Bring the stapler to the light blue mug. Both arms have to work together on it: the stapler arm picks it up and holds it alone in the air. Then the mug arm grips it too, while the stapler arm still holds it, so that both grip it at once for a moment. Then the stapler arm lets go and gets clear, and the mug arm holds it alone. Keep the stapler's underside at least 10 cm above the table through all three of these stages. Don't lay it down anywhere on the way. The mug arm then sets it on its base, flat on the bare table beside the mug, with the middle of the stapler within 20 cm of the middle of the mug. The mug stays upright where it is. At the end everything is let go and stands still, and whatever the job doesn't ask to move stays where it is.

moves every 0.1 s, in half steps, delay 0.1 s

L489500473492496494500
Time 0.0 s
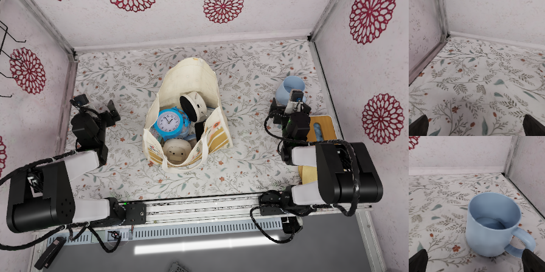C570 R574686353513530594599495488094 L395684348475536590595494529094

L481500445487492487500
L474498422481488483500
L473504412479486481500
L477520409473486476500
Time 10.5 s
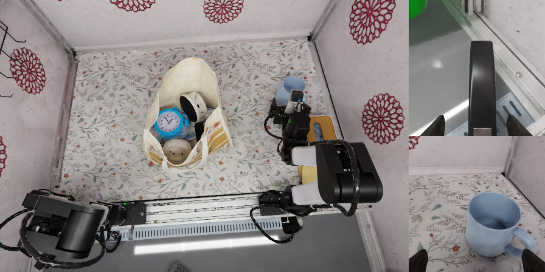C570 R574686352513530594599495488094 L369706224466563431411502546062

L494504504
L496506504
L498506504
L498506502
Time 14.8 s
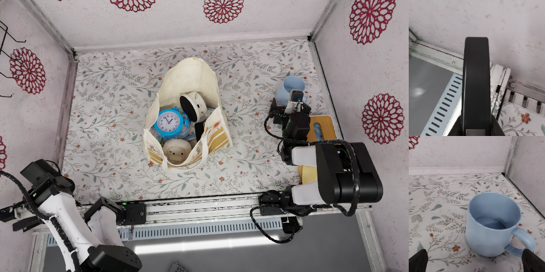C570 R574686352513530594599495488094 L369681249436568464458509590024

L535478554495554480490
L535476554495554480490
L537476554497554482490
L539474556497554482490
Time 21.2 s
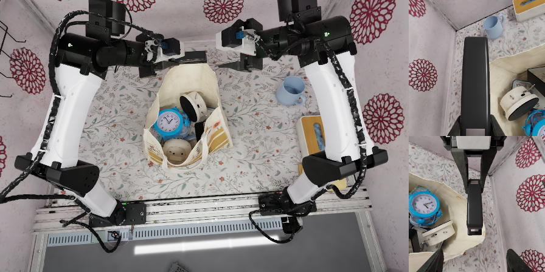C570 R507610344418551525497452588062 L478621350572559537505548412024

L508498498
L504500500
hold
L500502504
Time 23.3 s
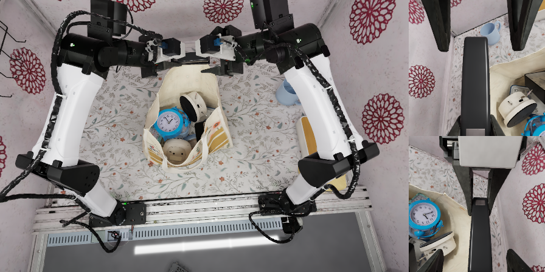C570 R495614344416551521493453588062 L480621350575557533503547412024

R493516518500508498500
R497512516500508498500
R499510516500508498500
R501510514500506498500
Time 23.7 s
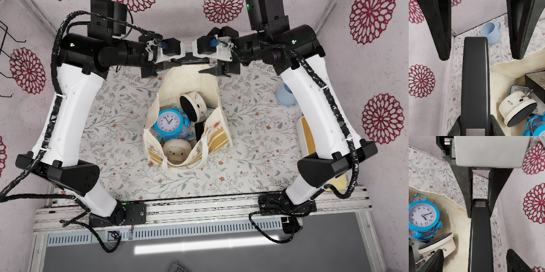C570 R494615344416551521494453588062 L480621350575557533504547412024

R501510514500506498500
R501510514500506498500
R501508512
R502506508
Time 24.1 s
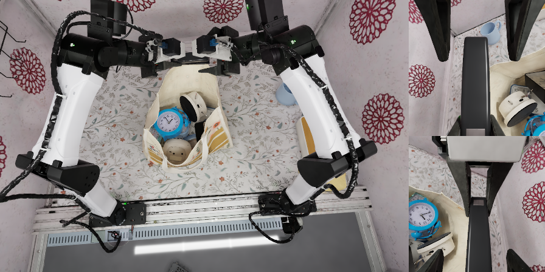C570 R494616345417551522495453588062 L480621350575557533504547412024

R500502504
hold
hold
hold
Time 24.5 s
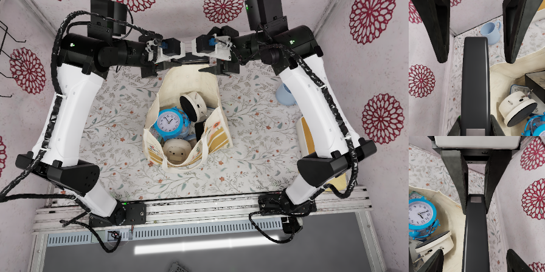C570 R494616346418551524496453588062 L480621350575557533504547412024

hold
R500500498500500500460
R500500498500500500460
R500500498500500500460
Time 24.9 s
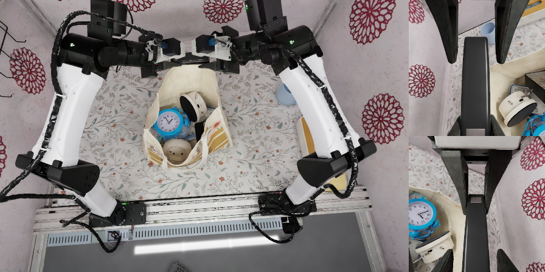C570 R494616346418551524496453588033 L480621350575557533504547412024

R500498498500500500476
R500498498500500500478
R500498498500500500478
R500498498500500500478
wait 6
L500498500500500500538
L500498500500500500538
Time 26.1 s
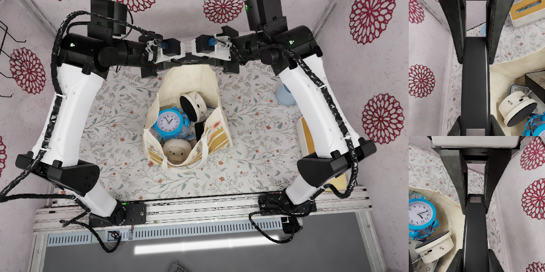C570 R494617346418551524496453588022 L480621350575557533503547412027

L500498500500500500531
hold
R502496500
R502496502
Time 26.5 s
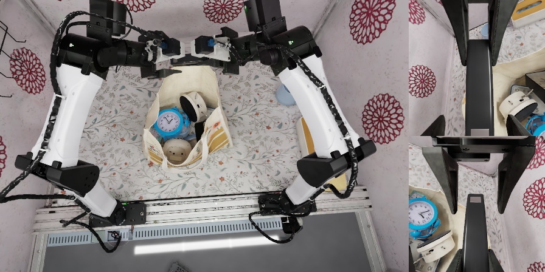C570 R494617346418552523496454589022 L480621350575557534504548412061

R502496502
R502496500 L478490493
R500496500 L455478485
R528498506500502504490 L437474483498498502500
R556498509500506504490 L425476484498496502500
R575500516500516506490 L431488486496496502500
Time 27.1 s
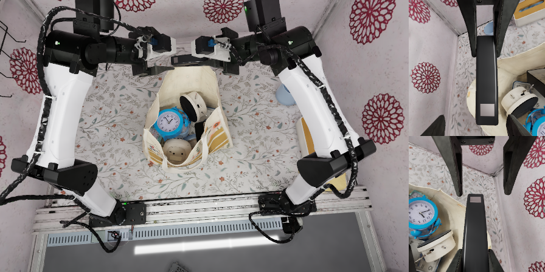C570 R495619347418553523497456590022 L473617350574556537506549413061

R581490514503522510490 L438496491494494500500
R571488512505530514490 L446500497494494500500
R565488518505536518490 L452502503494492500500
R561496525503542520490 L458502506496492498500
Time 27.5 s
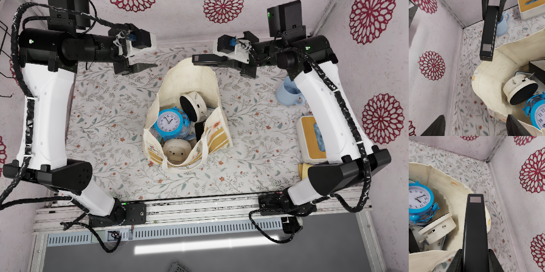C570 R508624350422553532511460591022 L463615350572557541510549413061

R564502536503548518490 L462506508496492498500
R566510538503550518490 L468510506494494498500
R568512536503552518490 L472510506494494500500
R568516532503552518490 L478510503494496500500
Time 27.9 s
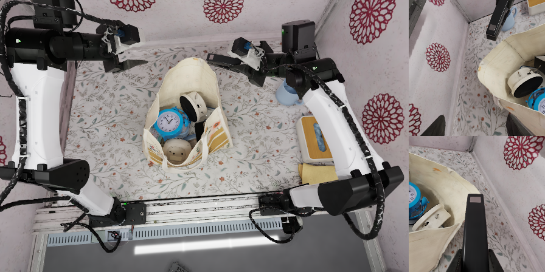C570 R518631352427551547533467588022 L457614353569556545515549414061

R568516530505550516490 L480510503494496500500
R564518530505548514490 L486510501
R562522529505546512490 L492510500
R558528529503544512490 L496510500
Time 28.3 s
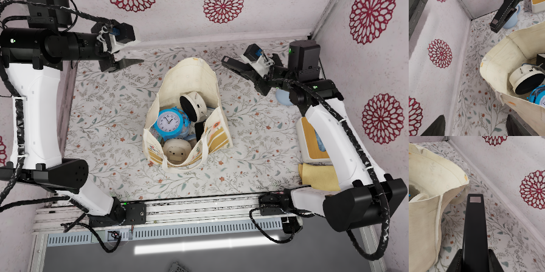C570 R528641354437550560555474579022 L454614353568557546517549414061

R557532527503542512490 L496510500
R553534525503540512490 L496510498
R549536525505540510490 L496510500
R545536523505538510490 L498510500
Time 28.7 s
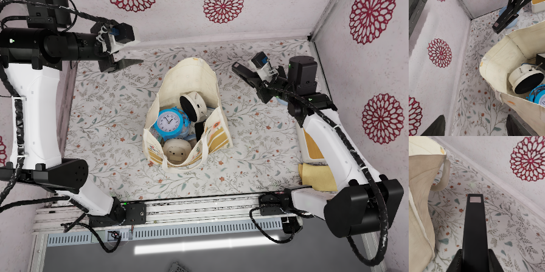C570 R535653355448553567570482569022 L454614353568557546518548414061

R545534523505538510490 L500508502
R545534521505540510490 L502506502
R547534521505540510490 L502506502
R547538519506542508490 L502506504
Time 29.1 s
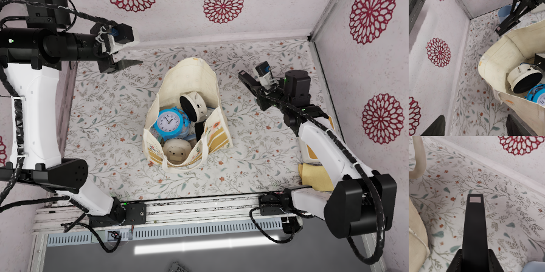C570 R540666355457556571581489557022 L453614352568557545518548414061

R547540519504542508490 L500506504
R549544519504542508490 L500504504
R549548517501542510490 L500504502
R547556517502542508490
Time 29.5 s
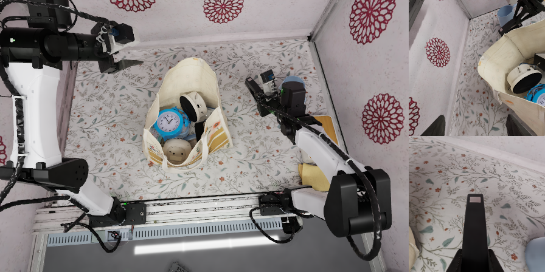C570 R546676354469558575591495542022 L454615353569557545517547413061

R545558517504540508490
R541558518506536506490
R535556518508530504490
R529548520512524503490
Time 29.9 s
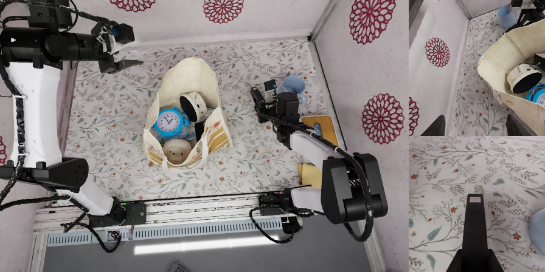C570 R551691352479562575596500527022 L454615353569557545517547413061

R523542521514520501490
R519528521516516501490
R515514521518512501490
R513510517514510499490
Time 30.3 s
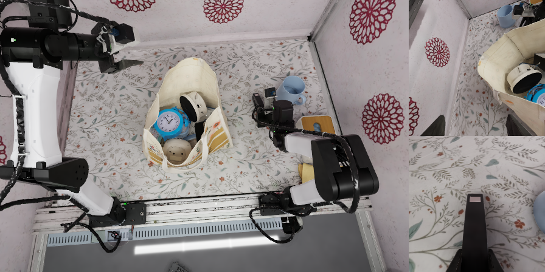C570 R553701352484562577598502519023 L454615353569558545517547413061

R512516509510508499490
R512514505506506496490
R512512503502506496490
R512510501500506496538 L500496500
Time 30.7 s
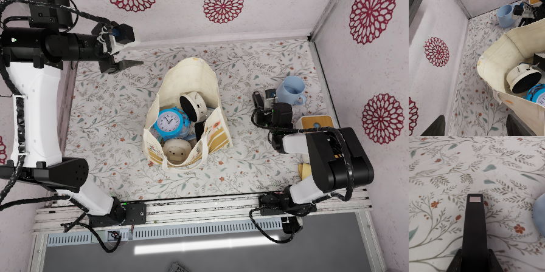C570 R554702354484558580598502518023 L454616353568558544517546413061

R512512499498506496538 L500496500
R512510499498506496530 L500496500
R510510499500504496500
R508508498
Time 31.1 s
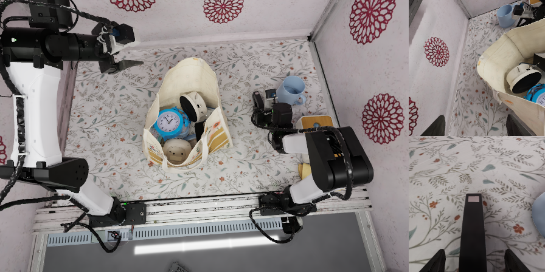C570 R554702354485558580599501517059 L454616353568558544517546413061

R506506498
hold
R503472488
R504448470
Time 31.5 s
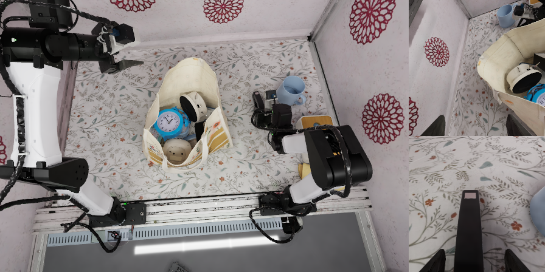C570 R555703353487558580599501516059 L454616353568558545517546413061

R504444470
R506436464
R507450454492500498500
R507456446488500497500
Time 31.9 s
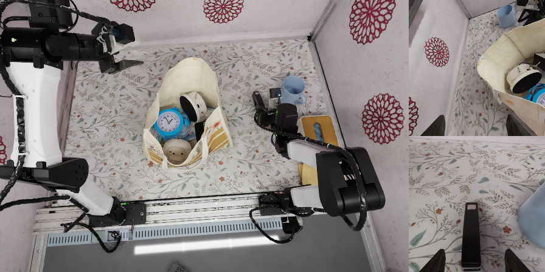C570 R555692351487554583599500516059 L454616353568558545517546413061

R506472456488500497500
R506484460486500497500
R506492464484500497500
R504478468488498499500
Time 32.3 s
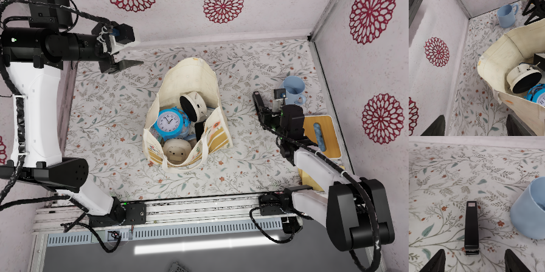C570 R556685345487555582599500515059 L454616353569558545517546413061

R503468478
R501468484
R499474486
R499476486
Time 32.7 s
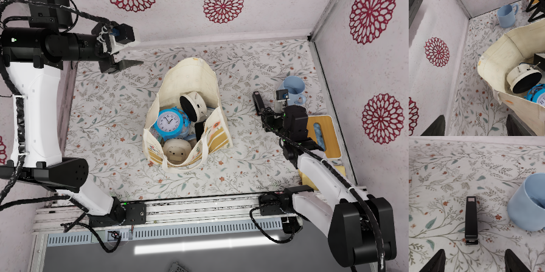C570 R557682342488557581599500515059 L454615353569558545517547413061

R499474486
R499470488
R499470490
R496474494
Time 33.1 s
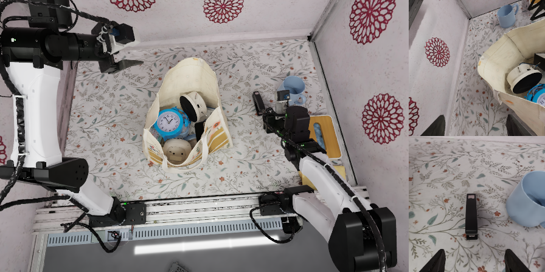C570 R557681340488559580599500515059 L454615353569558545517547413061

R496480498
R496482500
R496482500
R496480502
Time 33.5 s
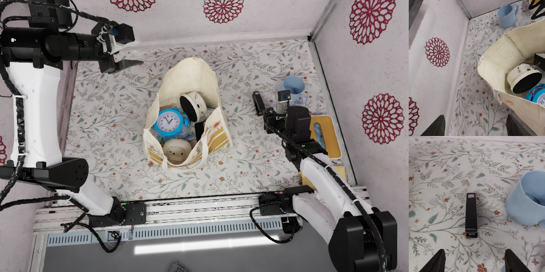C570 R557680339488559580599500515059 L454615353569558545517547413061

R496480502
R496482502
R496488500
R498496498
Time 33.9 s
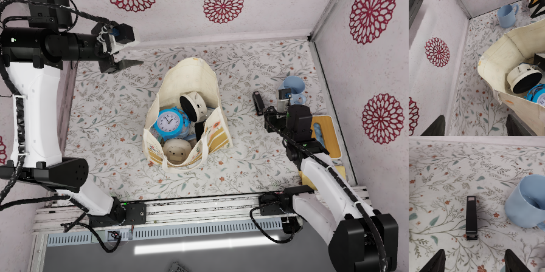C570 R557678340488558580599500515059 L454615353569557545517547413061

hold
hold
hold
hold
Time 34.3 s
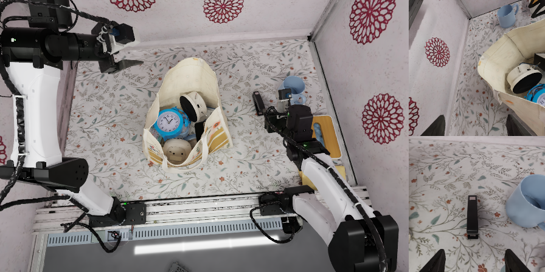C570 R557678339487559580599500516059 L454615353569557545517547413061

hold
hold
hold
hold
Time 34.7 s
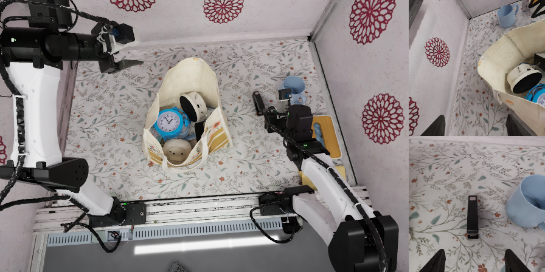C570 R557678339487559580599500516059 L454615353569557545517547413061

hold
hold
hold
hold
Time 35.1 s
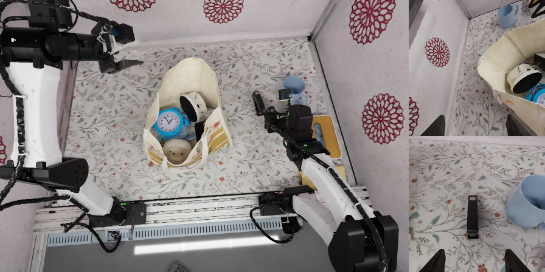C570 R557678339487559580599500516059 L454615353569557545517547413061

hold
hold
hold
hold
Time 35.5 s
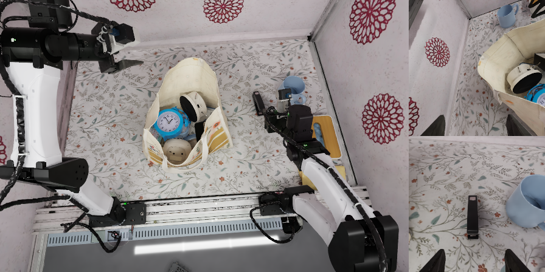C570 R557678339487559580599500516059 L454615353569557545517547413061

done
